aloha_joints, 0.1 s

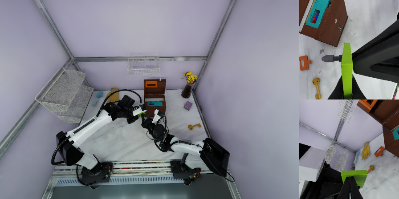R joints 56 73 30 45 24 59, 275 -16 255, 85 53 0, 27 -43 -86, 0. L joints -41 91 87 -56 7 28, 281 28 226, 29 -43 -86, -93 -35 -13, 8. Camera -109 -49 904, 63 -2 -78, -3 -100 0
[-0.722, 1.583, 1.516, -0.976, 0.121, 0.486, 0.08, 0.974, 1.282, 0.522, 0.782, 0.418, 1.021, 0.00]

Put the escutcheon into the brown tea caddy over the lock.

[-0.728, 1.576, 1.506, -0.989, 0.140, 0.495, 0.02, 0.994, 1.247, 0.493, 0.760, 0.456, 1.019, 0.00]
